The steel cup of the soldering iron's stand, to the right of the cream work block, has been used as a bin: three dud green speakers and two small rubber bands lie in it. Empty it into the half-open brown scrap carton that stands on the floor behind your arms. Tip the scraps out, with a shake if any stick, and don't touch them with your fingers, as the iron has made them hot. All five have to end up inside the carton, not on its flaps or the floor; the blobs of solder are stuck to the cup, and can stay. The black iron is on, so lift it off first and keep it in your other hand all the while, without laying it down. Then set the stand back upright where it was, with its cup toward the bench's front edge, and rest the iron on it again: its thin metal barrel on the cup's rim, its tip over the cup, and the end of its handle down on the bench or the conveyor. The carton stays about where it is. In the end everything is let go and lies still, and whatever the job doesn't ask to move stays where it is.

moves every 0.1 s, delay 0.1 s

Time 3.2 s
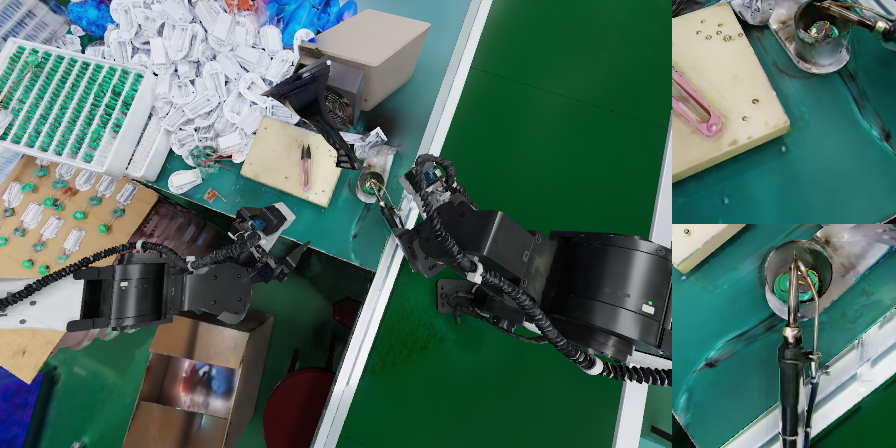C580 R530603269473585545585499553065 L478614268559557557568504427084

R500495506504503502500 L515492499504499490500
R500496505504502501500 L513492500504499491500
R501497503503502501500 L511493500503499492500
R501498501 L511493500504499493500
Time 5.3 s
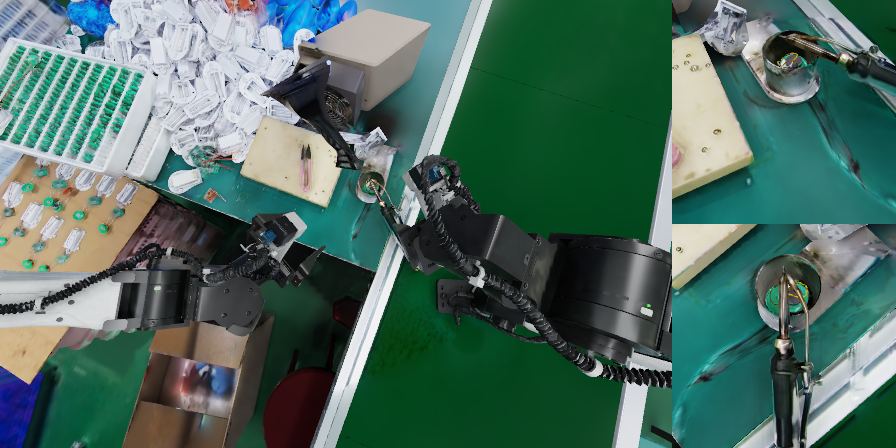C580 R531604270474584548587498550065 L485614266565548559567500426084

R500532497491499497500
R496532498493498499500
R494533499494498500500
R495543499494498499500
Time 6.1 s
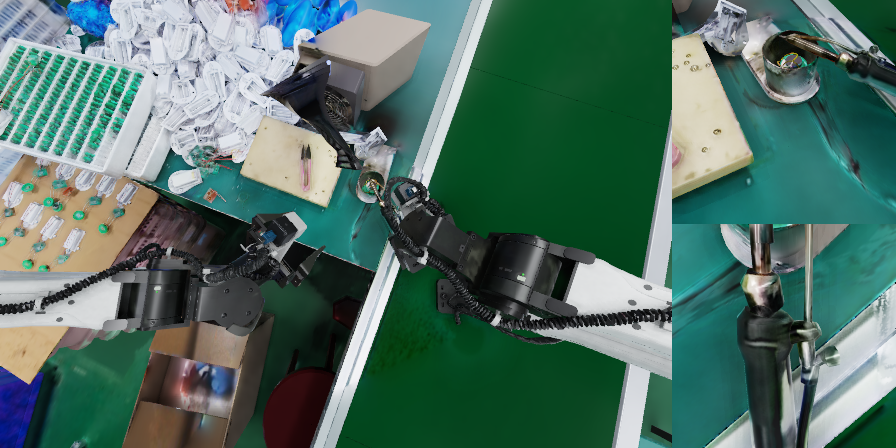C580 R534627269481590539587497548065 L485614266565548559567500426084

R494525501499498502500
R490510503500498504500
R491503503500498503500
R493501501499498502500
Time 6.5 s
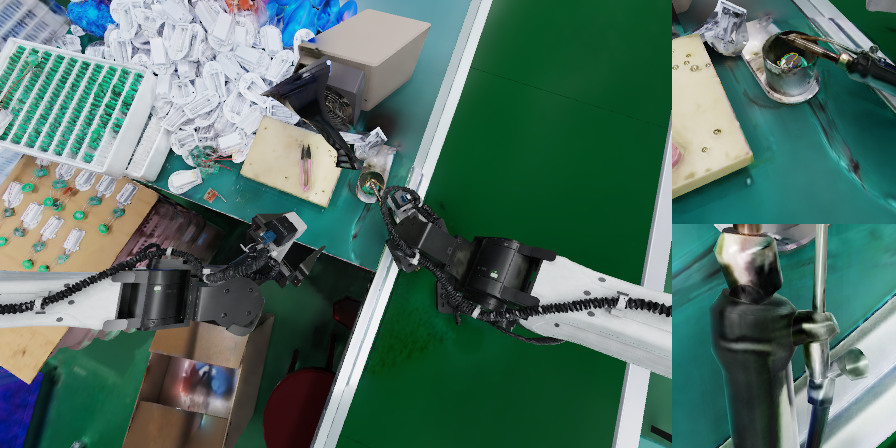C580 R534634269481590539587498548065 L485614266565548559567500426084

R496502500
R497503499498498500500
R498503499498498499500
R499503499498498499460
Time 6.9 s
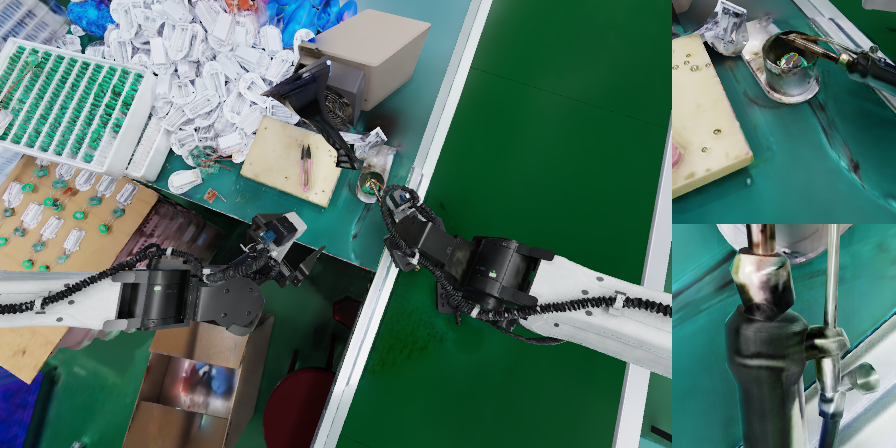C580 R532634269479589540587499549065 L485614266565548559567500426084

R499501500499498500460
R499499500499499500460
R499499500500500500468
R499499500500500500469
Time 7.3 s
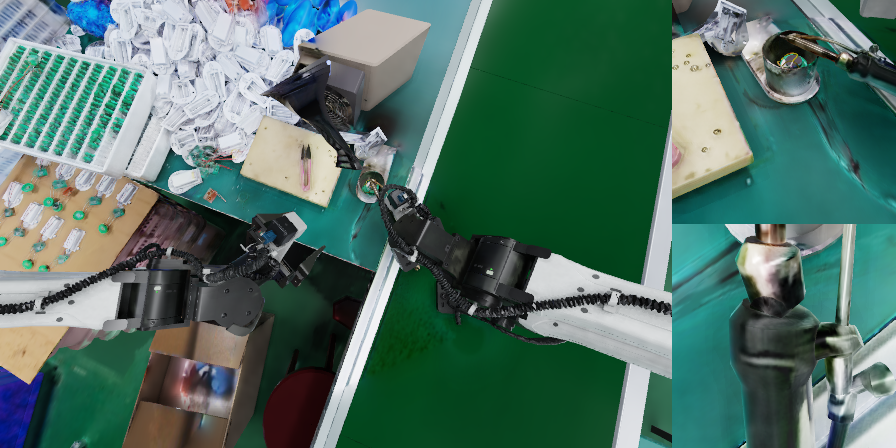C580 R532635269479590538587499550032 L485614266565548559567500426084

R499499500500500500469
R500485501
R501471502
R503457505
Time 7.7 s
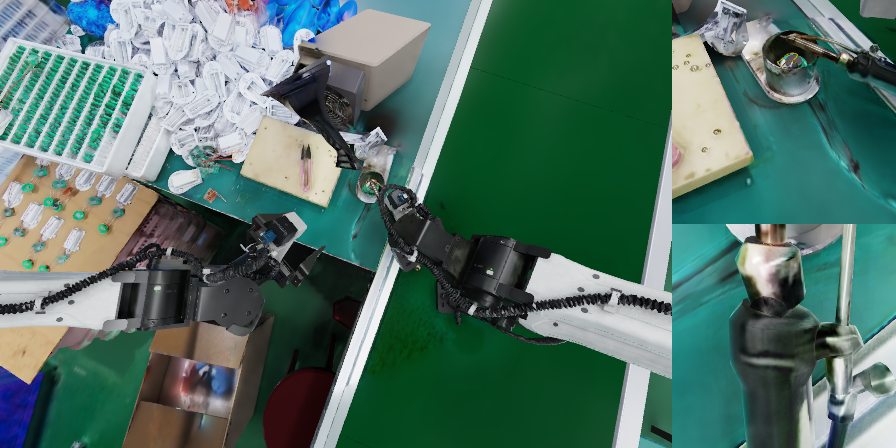C580 R532634269480590537586499550032 L485614266565548559567500426084

R506449508501502501490
R510455506
R517462507499506497490 L511504503501495499500
R521464510498510496490 L522508506503490498500
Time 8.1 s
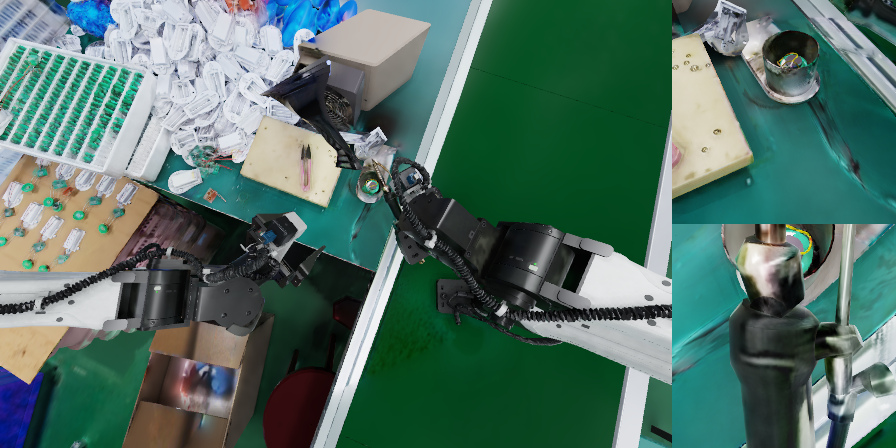C580 R531620273477589540588501548032 L485614266565548559567501425084

R521464513498512497490 L528508508504487496500
R520465516499515498490 L534500512505483489500
R520472516498515497490 L536488515506481482500
R520478515498515497490 L536485515506481481500
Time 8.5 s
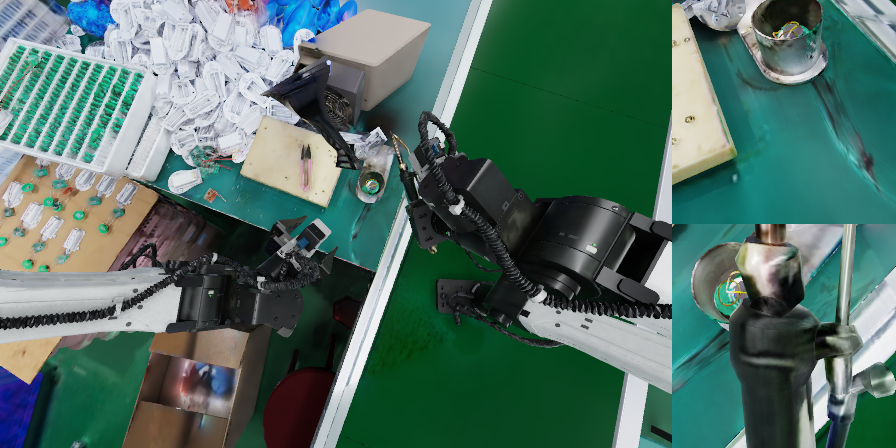C580 R536609278482589542593501537032 L492623267556552565571510431084

R516485509498512497490 L524484512505485484500
R514487507499511498490 L518486511504486486500
R512488507500511498490 L514489511504487488500
R512488509500512499490 L514495510504488491500
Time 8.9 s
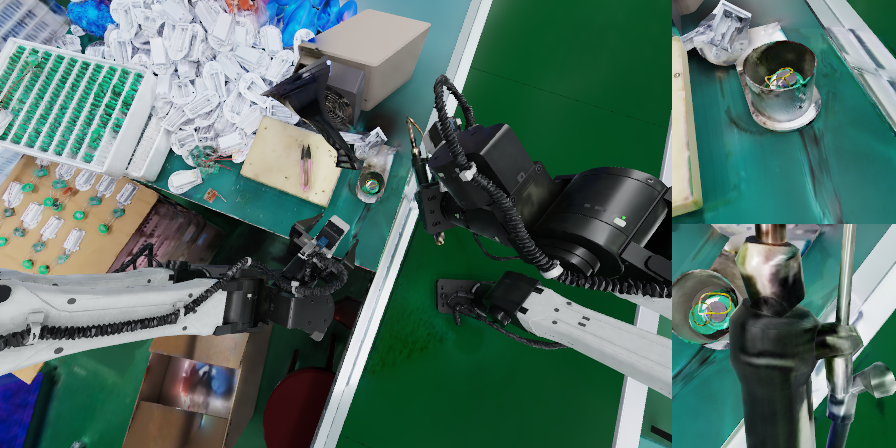C580 R539606282488590541596500529032 L501622269553544573579505440084

R511488509501511499490 L510497509504489493500
R511488509501510499490 L508496508504490493500
R511489508502509499490 L507496507503491493500
R511489508502509498490 L506497507503491494500
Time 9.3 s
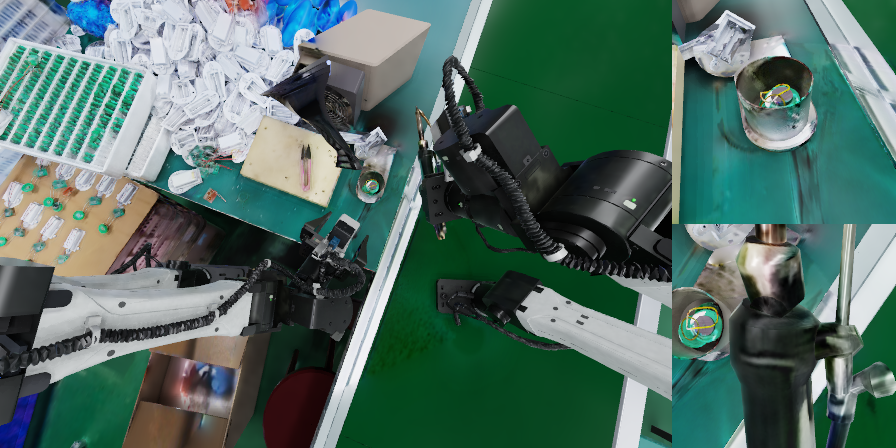C580 R540604284490591541598501522032 L505623270549540577584504445084

R510489507502509498490 L506498507503492495500
R510489507502509498490 L504498506503492496500
R509490505502508498490 L501497506503493496500
R509491504502507498490 L498497505503494497500
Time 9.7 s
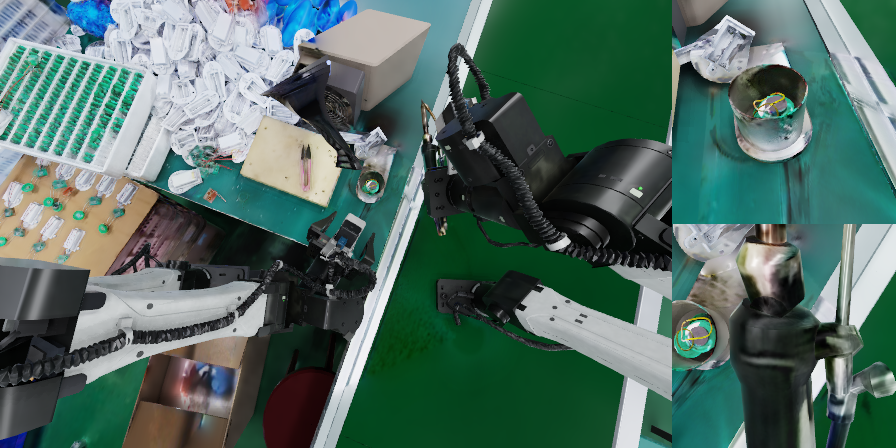C580 R541603286492591541598501518032 L508623271547538580586503449084

R508492503502506498490 L496498505502495498500
R508493503502505498490 L497499504502496498500
R508492503502505498490 L497499504502496498500
R508492503502505498490 L497499504502497499500
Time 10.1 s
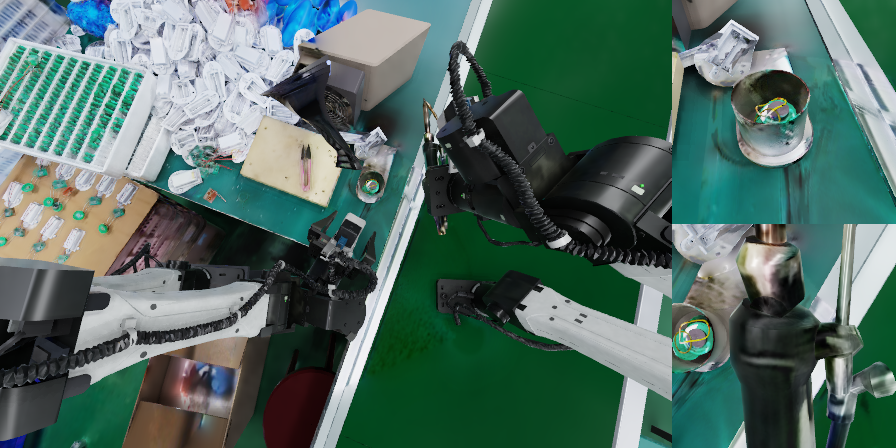C580 R541603286492591541599501517032 L507622271545537581587502450084

R506493502502504499490 L498498503
R505497501501503499490 L500498501
R504499500
R502499500
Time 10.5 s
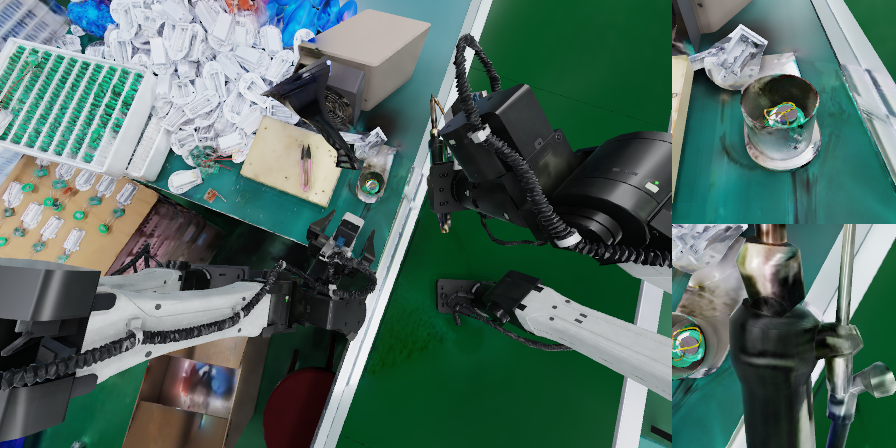C580 R543601287495590543599499513032 L507622272544535583588502453084

hold
hold
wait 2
L507509510503497498500
L514517521506494497500
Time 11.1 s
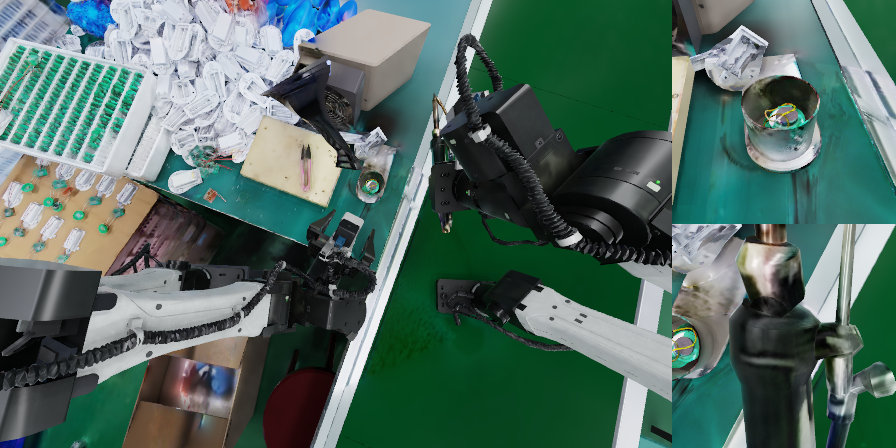C580 R543601287496590543599499512032 L507622272544535583588501453084

L516520526507493497500
L516513535508491495500
L518503537508491493500
L517500534507492493500
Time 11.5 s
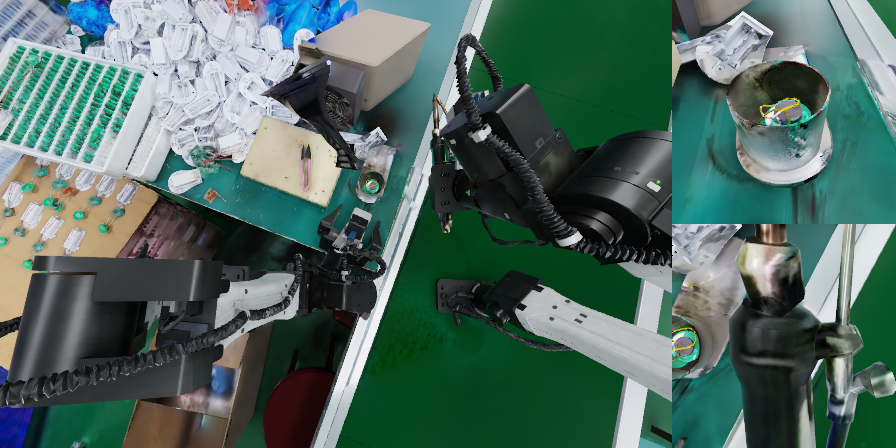C580 R543601287496590543599499512032 L512631279538530587591504459084

L513499532506494496500
L509498529505495498500
L507498526504496499500
L505499523503497500500
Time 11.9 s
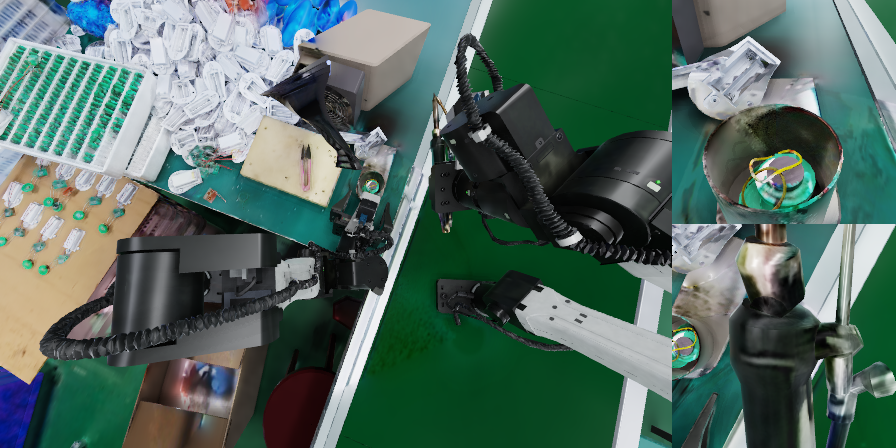C580 R543601287496590543599499512032 L517632288533524591594500466084

L502500515
L501502513501499502500
L501502512
L501503513500499502500
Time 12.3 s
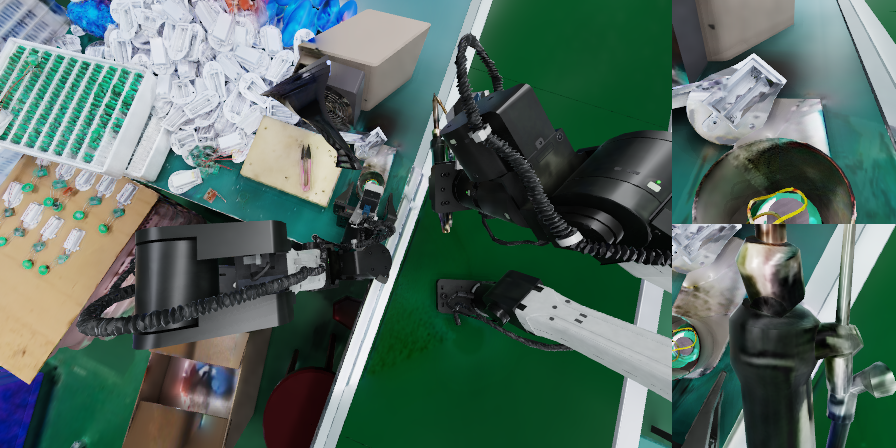C580 R543601287496590543599499512032 L518632292530521593595500469084

L500504514
L501505513500499503500
L501505513500500503500
L502504510499501503500
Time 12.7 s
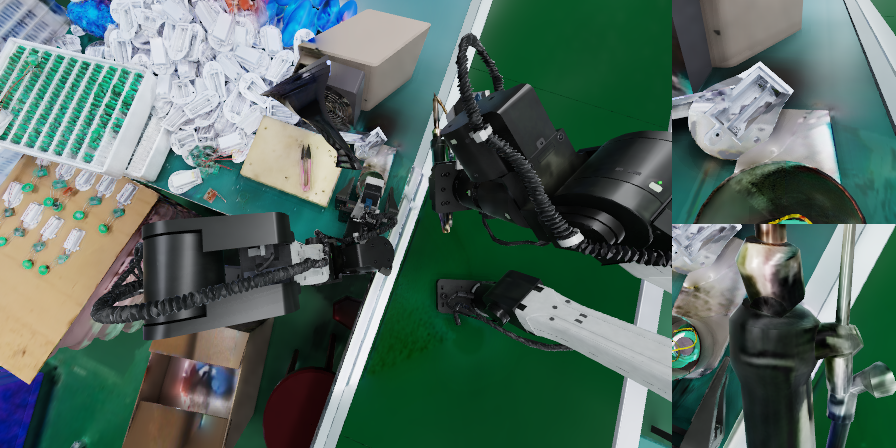C580 R543601287496590543599499512032 L518632295528521594596499472084

L500504507499501503500
L500504505499502503500
L501505504499502503500
L500505504499502503500
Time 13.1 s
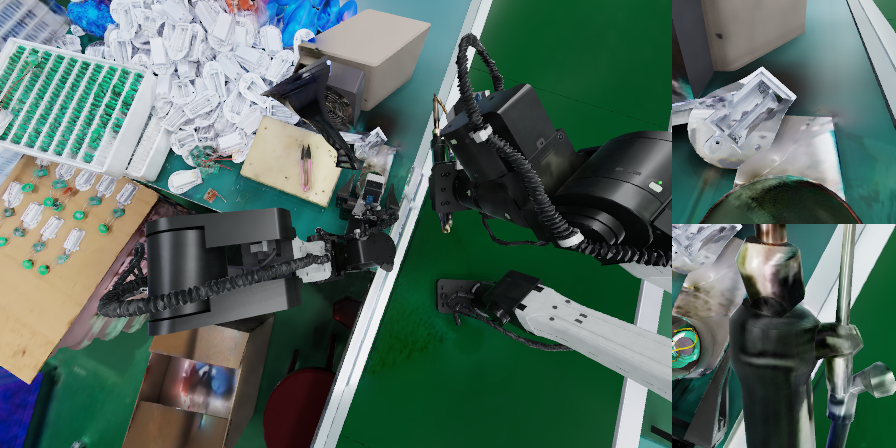C580 R543601287496590543599499512032 L519631297527520594596499473084

L500505504499502503500
L500505503499502503500
L501504501499502502500
L501504499
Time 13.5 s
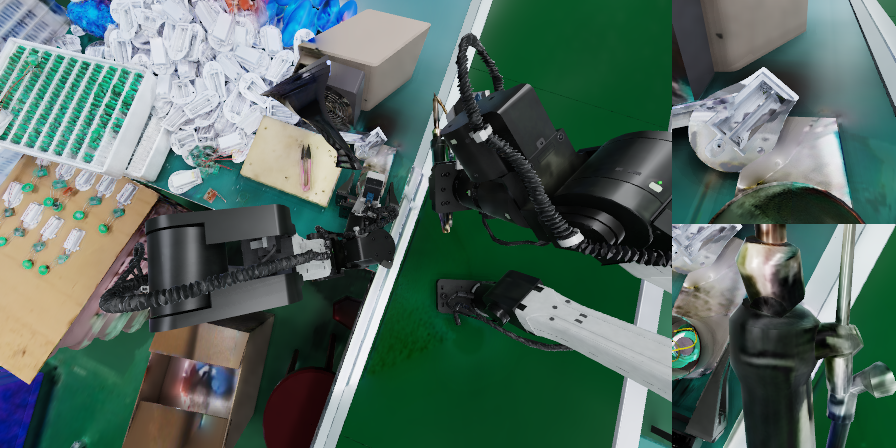C580 R543601287496590543599499512032 L518632298527521594596501472084

L500503499
hold
hold
hold
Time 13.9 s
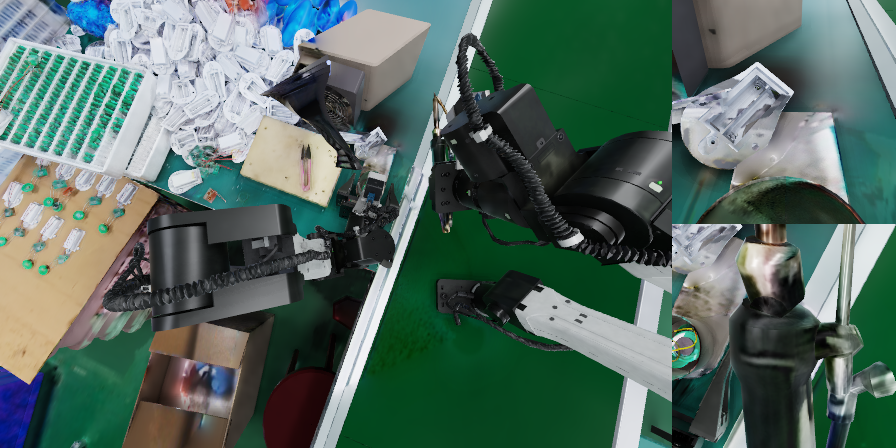C580 R543601287496590543599499512032 L519633298528522593596501471084

hold
L499500500500500500460
L499500500500500500460
L499500500500500500460
L500500499500500500460
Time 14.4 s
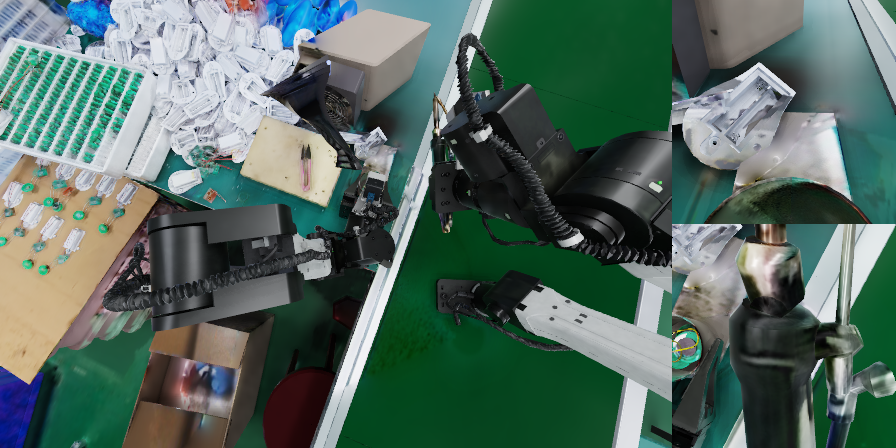C580 R543601287496590543599499512032 L519633298528522594596501471056

L500500499500500500460
L500500499500500500460
L499494497
L499487494502501500490
L496486485501503500490
L492484477501504500490
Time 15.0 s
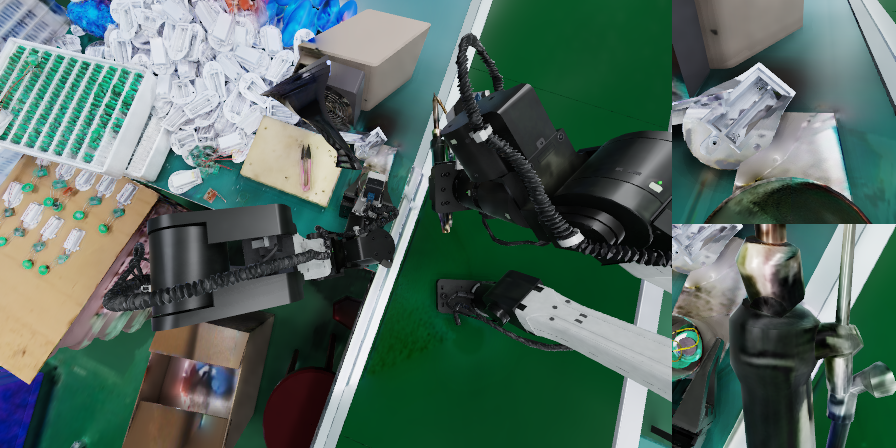C580 R543601287496590543599499512032 L519633298528522593596501471056

L489481466501506500490
L489477458500508500490
L488472456500508499490
L488467460500506496490
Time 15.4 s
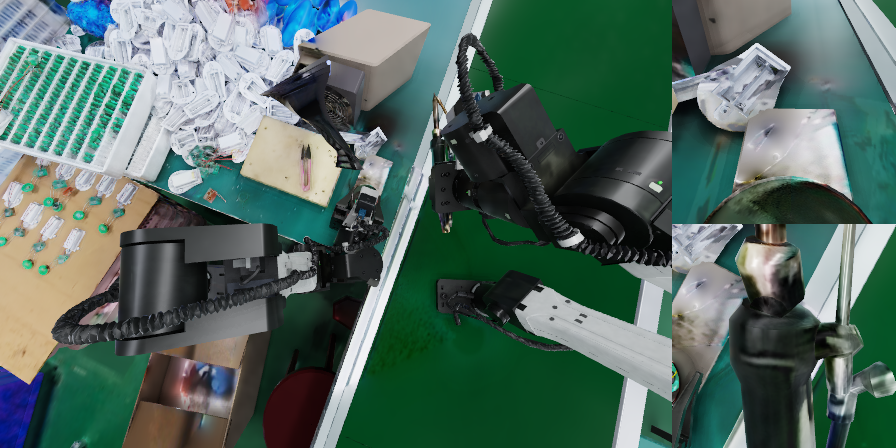C580 R543601287496590543599499512032 L514632288535524591593506463056

L488466468500503493490
L492469482501499492490
L485464480501498492490
L478457473501498493490
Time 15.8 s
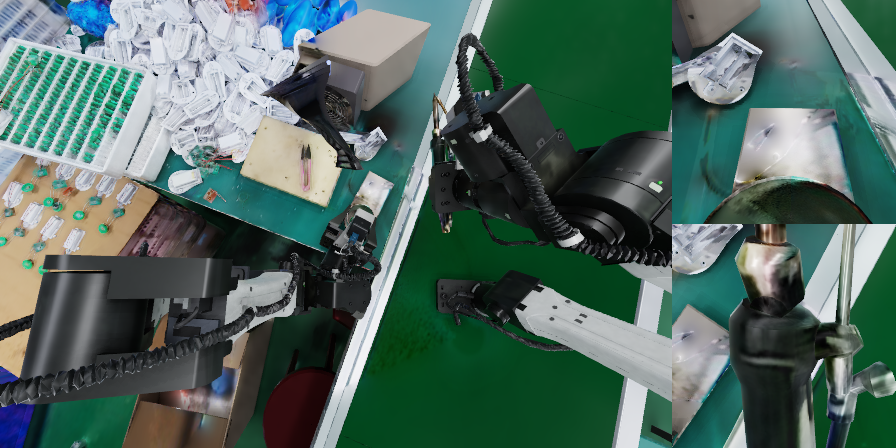C580 R543601287496590543599499512032 L512629277543527586588507454056

L479459478501497492490
L486465489502495491490
L489478502503492494490
L489485506504492496490
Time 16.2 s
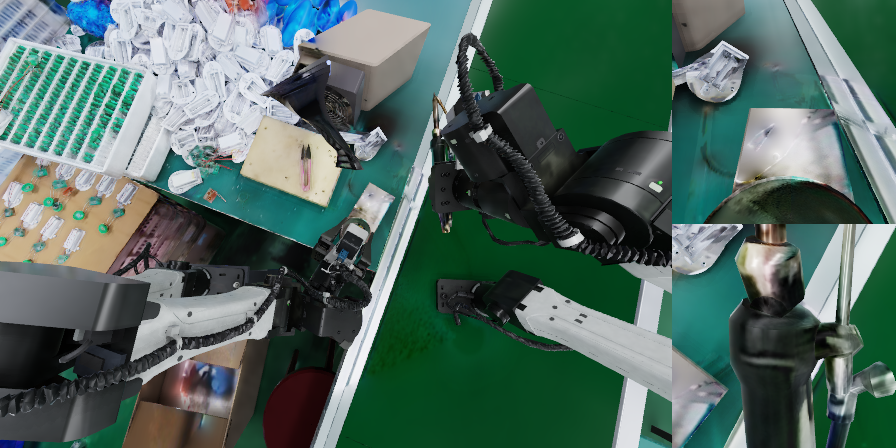C580 R543601287496590543599499512032 L509622269548528583586504449056

L491482506504492495490
L492480505504493493490
L493481505503493494490
L495483504503494494490
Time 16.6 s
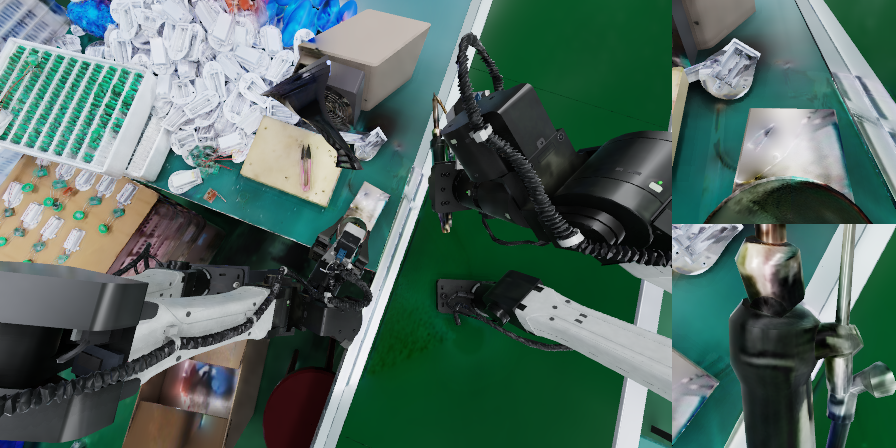C580 R543601287495590543599499512032 L508622270545528585587505452056

L497488504502496496490
L499494502502498498490
L501497500
L502498499
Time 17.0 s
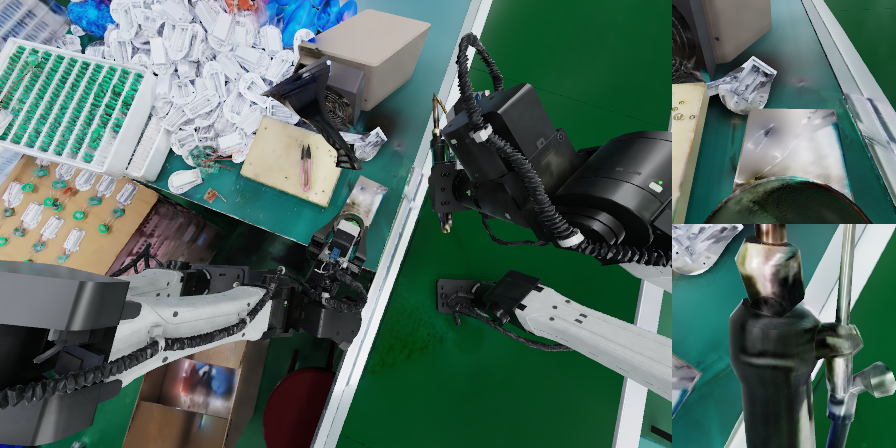C580 R543601287495590543599499512032 L506619271542524587590503456056

L502499499
L503499499
L503499499
L502499499
L502500499
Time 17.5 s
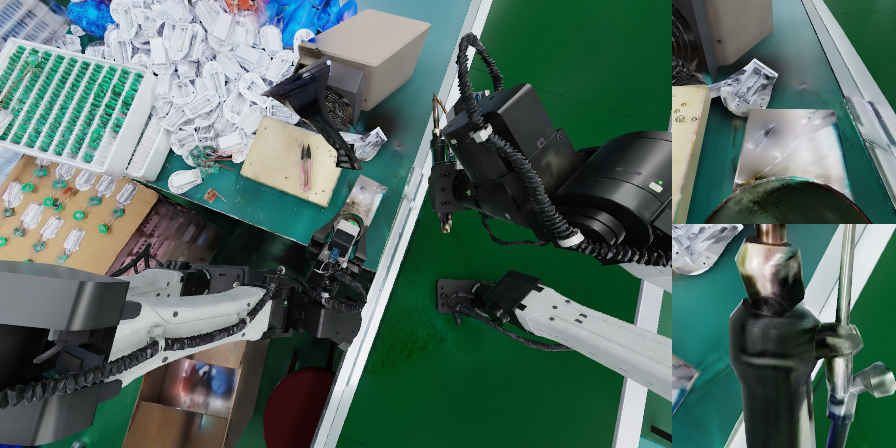C580 R543601287495590543599499512032 L506618272542523588590502456056

hold
hold
hold
hold
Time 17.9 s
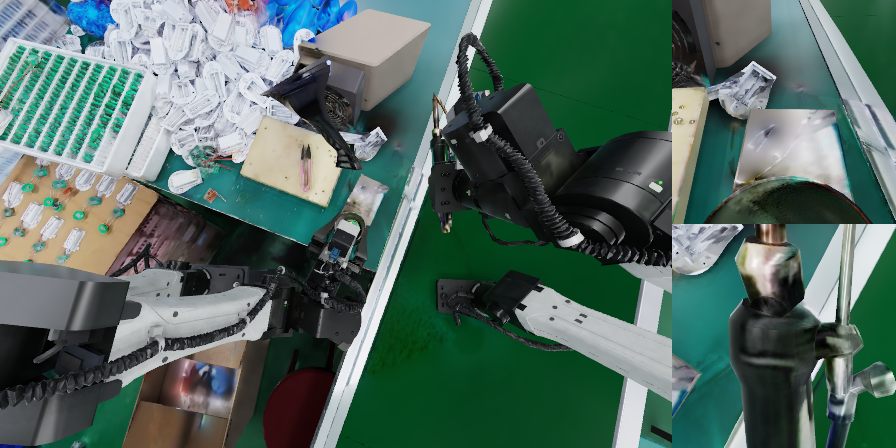C580 R543601287495590543599499512032 L506618271543523588590501456056

L500502499
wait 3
L486497502
L473491504499499501490
L461486507
L469486506
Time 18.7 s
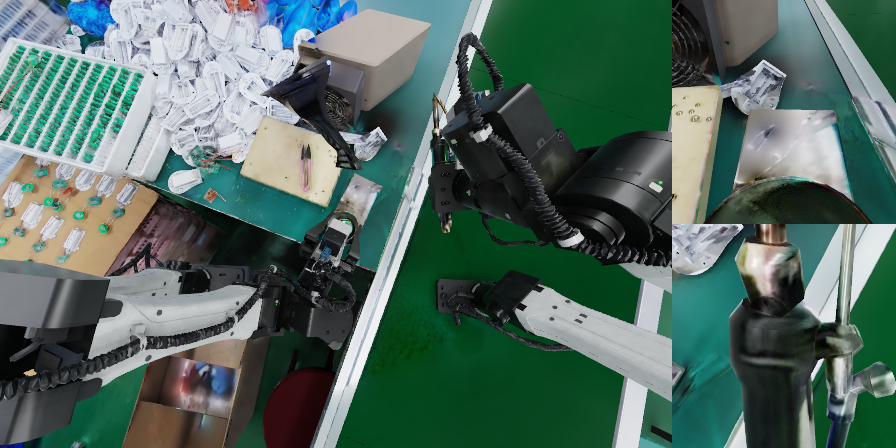C580 R543601287495590543599499512032 L502616272543523587590502456056

L466491508500497502490
L462496510500496505490
L455495513500495505490
L462495512500495504490
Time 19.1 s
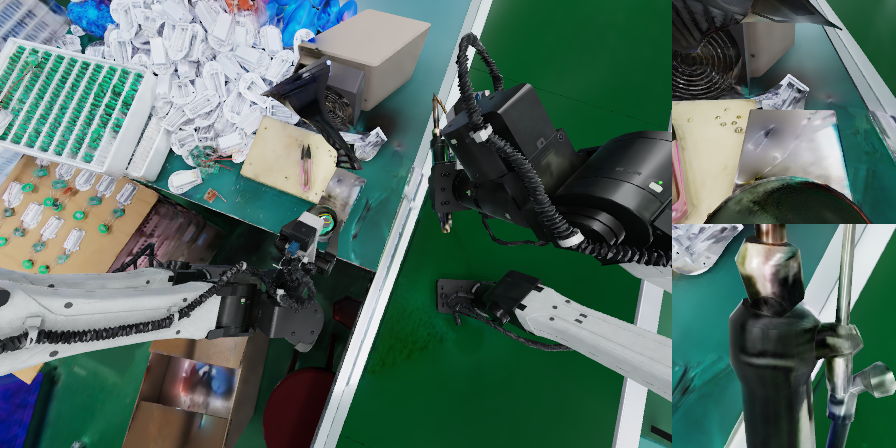C580 R543601287495590543599499512032 L492611273543522587590498456056

L462496516500493505490
L459498519501492507490
L453497522501491507490
L461499518500493507490
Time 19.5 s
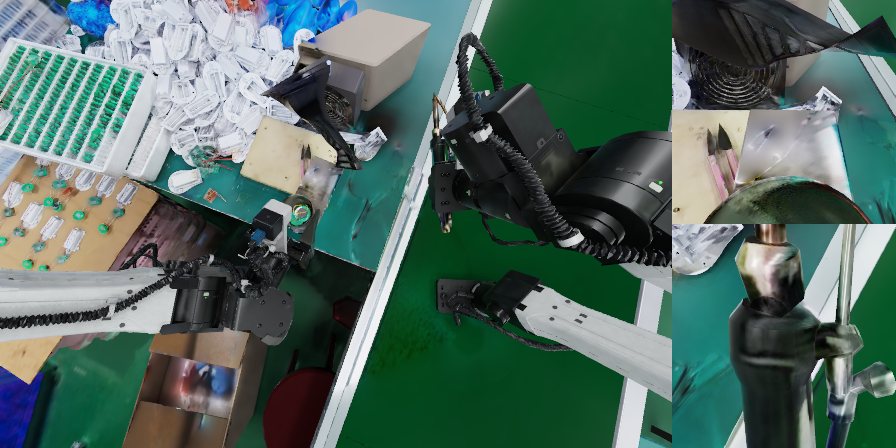C580 R543601287495590543599499512032 L482606278539521589592495461056

L464500518500492508490
L463502520500491510490
L458502524500489510490
L467503518499492510490
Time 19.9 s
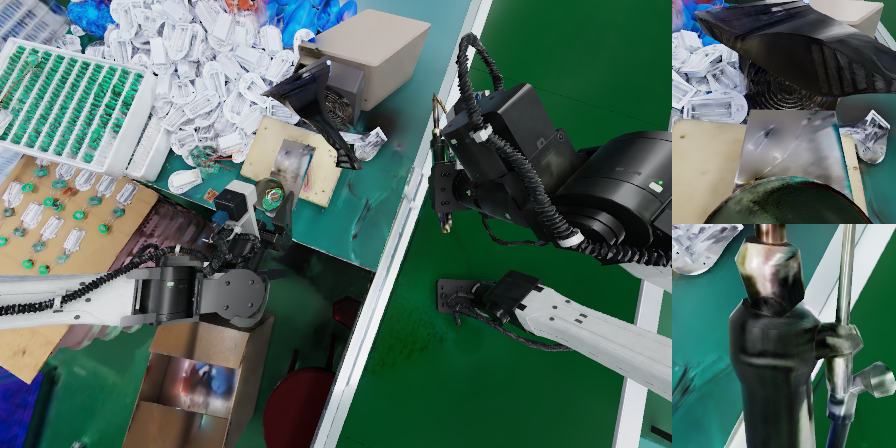C580 R543601287495590543599499512032 L470602284530520593596493471056

L470503517499492510490
L470504518498492510490
L464501523498490508490
L471501517498492507490
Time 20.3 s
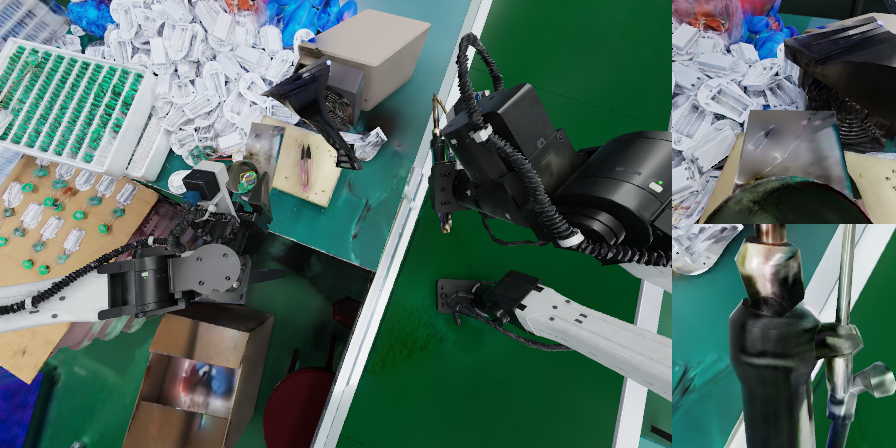C580 R543601287495590543599499512032 L459599291516519597599495484056

L473502515497493507490
L473503515496493507490
L467501519496490506490
L474500515497493505490
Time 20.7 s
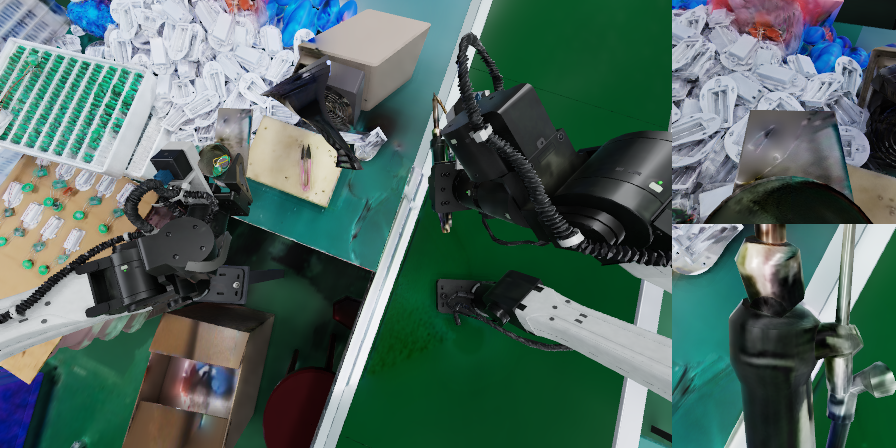C580 R543601287495590543599499512032 L448598297501519598600498499056

L476499512497494504490
L474499511497493503490
L466497512497490502490
L476497509497493501490
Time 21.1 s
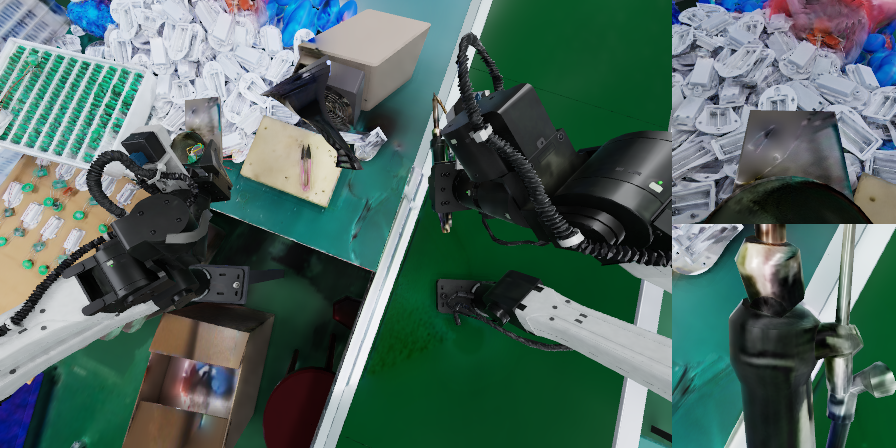C580 R543601287495590543599499512032 L436597302486520597599500515056

L477496507497494501490
L474494506498493500490
L466491506499490499490
L461489504500488499490
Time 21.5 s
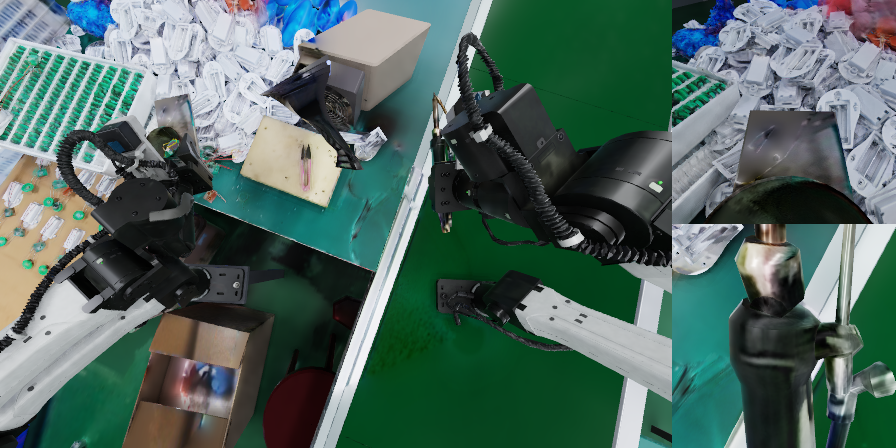C580 R543601287495590543599499512032 L425597303471521593596503529056

L464488503500489498490
L467487502500490498490
L467486501501490498490
L466483500502489498490
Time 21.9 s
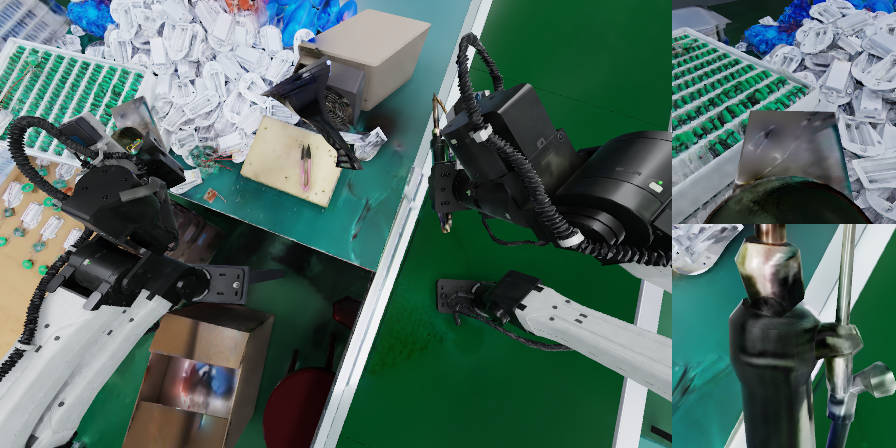C580 R543601287495590543599499512032 L409597303452523585588503548056

L468481500503490498490
L468480498504490498490
L468481498504490498490
L468481498505490498490
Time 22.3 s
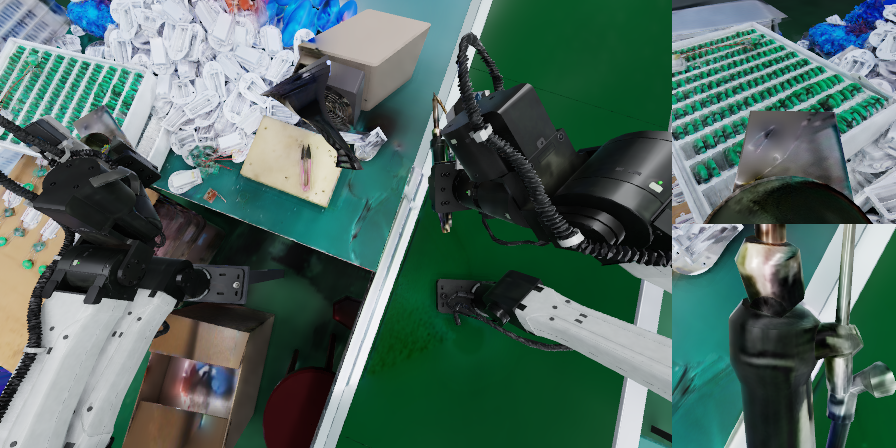C580 R543601287495590543599499512032 L396597299437524574577504564056

L468480496505491499490
L468477495507492499490
L466474494509492500490
L477473499509496501490
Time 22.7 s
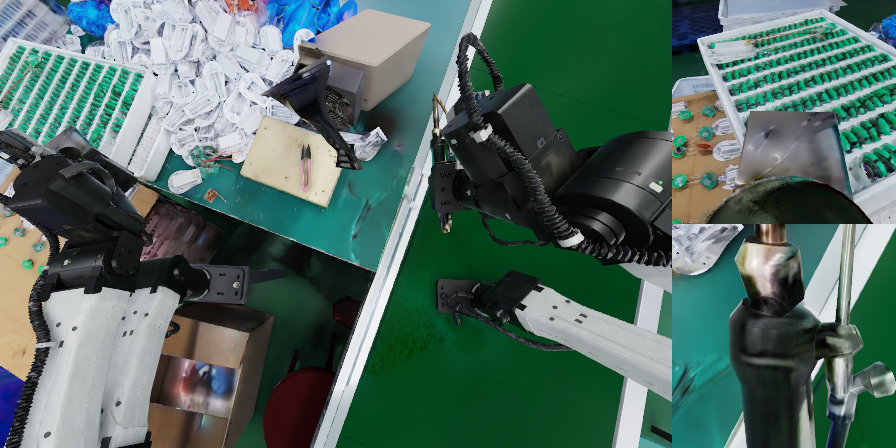C580 R543601287495590543599499512032 L383599293424527560563507577056

L478472499509497502490
L476471496510497502490
L468471490510494502490
L474470494510496503490
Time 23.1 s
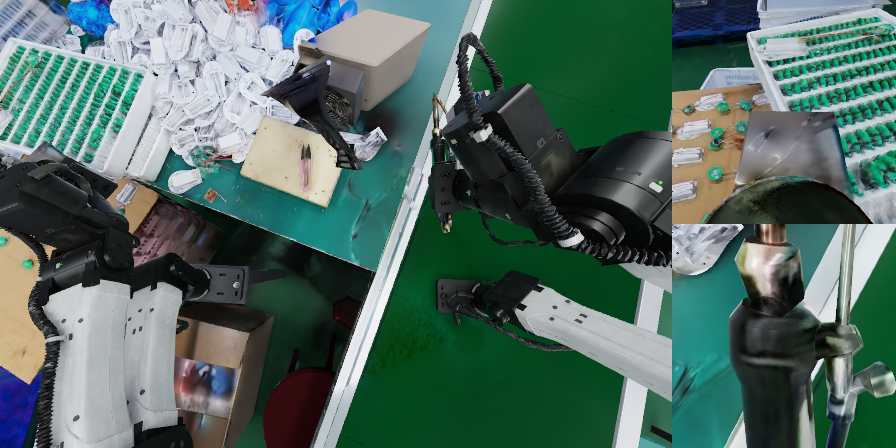C580 R543601287495590543599499512032 L374599287418529549553506585056

L478470495510498504490
L479468492510499505490
L474466485510497506490
L478466490510498507490
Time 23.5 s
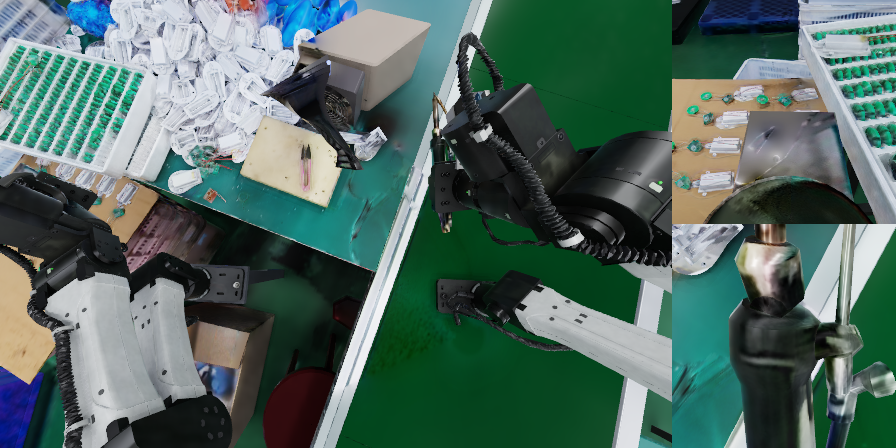C580 R543601287495590543599499512032 L365600278413531538541506591056

L483467490509501507490
L484467487509502508490
L482468478508500508490
L486469485507501508490
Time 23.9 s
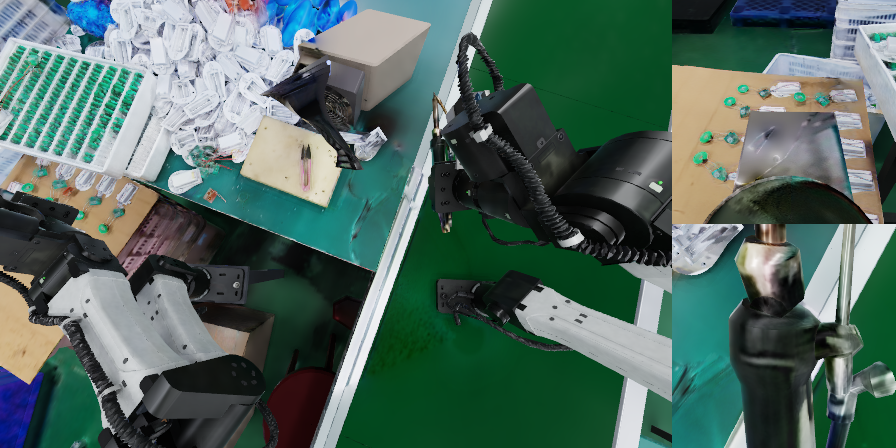C580 R543601287495590543599499512032 L359601268409532528530504595056

L488472488506504509490
L487476487506505508490
L484478478505503508490
L486478486505504509490
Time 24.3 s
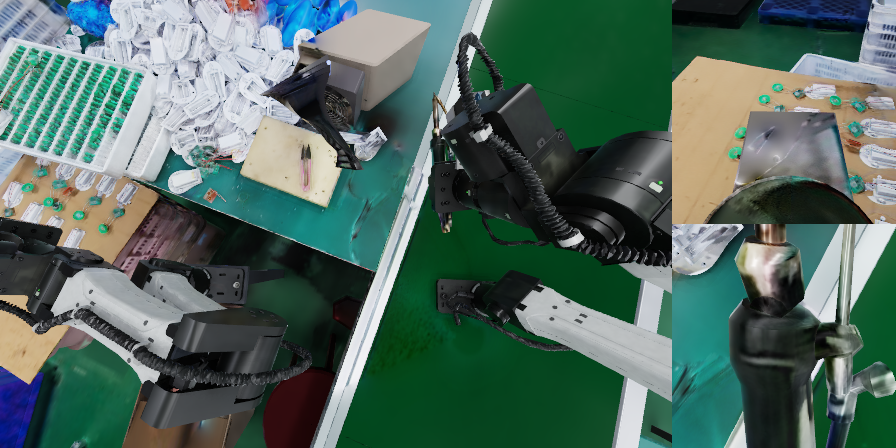C580 R543601287495590543599499512032 L354601256407532519520502598056

L486480490504507509490
L484484489503508509490
L482487480503506509490
L485485486502506510490
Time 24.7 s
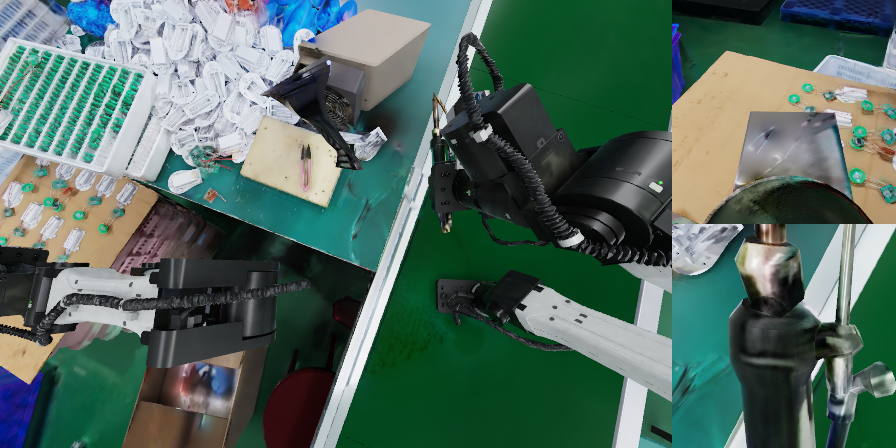C580 R543601287495590543599499512032 L351602245406533512513500599056

L485484489501508511490
L483484487500509512490
L480485479500508512490
L483484484499508512490
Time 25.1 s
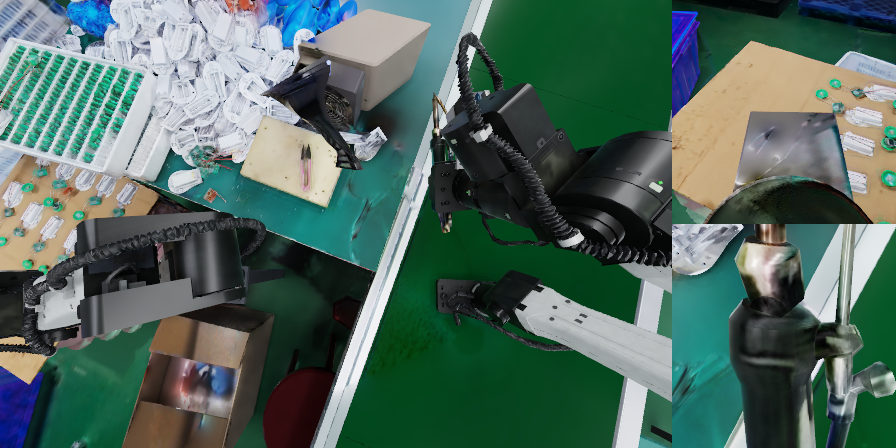C580 R543601287495590543599499512032 L347606235407535508508498600056

L483484486498510512490
L482480484497511514490
L481484475497509513490
L483480482497509513490
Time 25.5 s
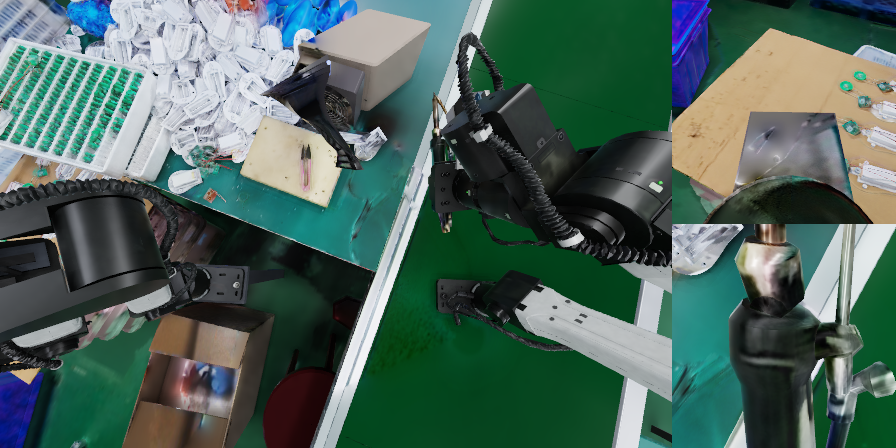C580 R543601287495590543599499512032 L344613225408538506504495600056

L483475482496511515490
L484473478495512516490
L486480469496510515490
L488481478496510513490
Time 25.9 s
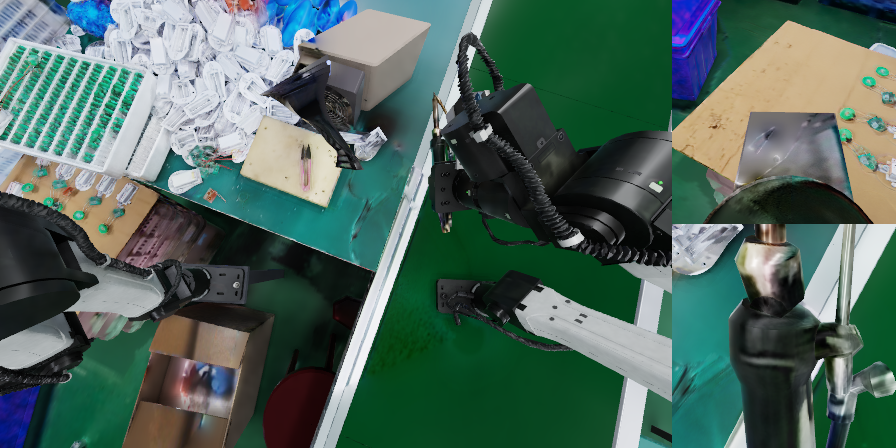C580 R543601287495590543599499512032 L343617215407538504502494600056

L492485481496512513490
L494487480496513512490
L498494472497511511490
L497492480497511510490
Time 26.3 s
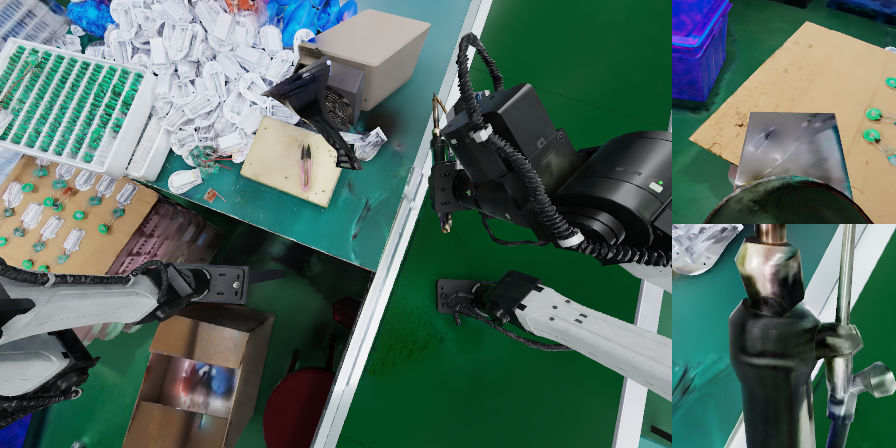C580 R543601287495590543599499512032 L344621205407536503501493600056

L499494483497512511490
L500497483498513510490
L504503475499511510490
L503500482499511509490
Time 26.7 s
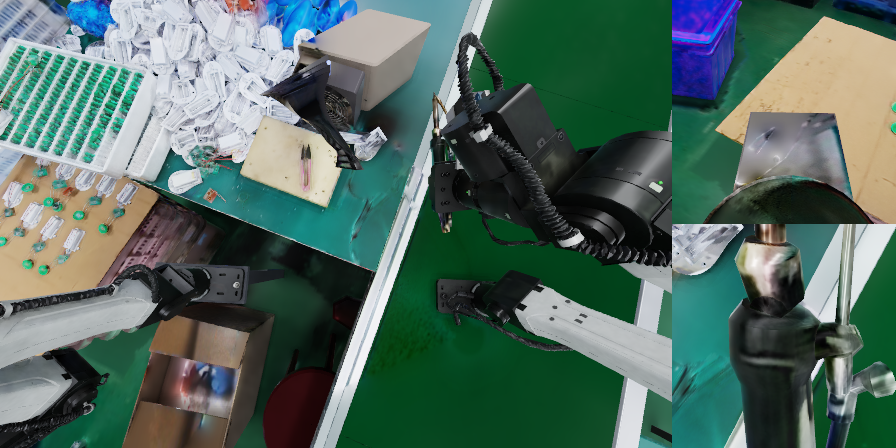C580 R543601287495590543599499512032 L345625195407536502500493600056

L503502485499511509490
L504505486500512509490
L507511480502511508490
L507508485502510508490
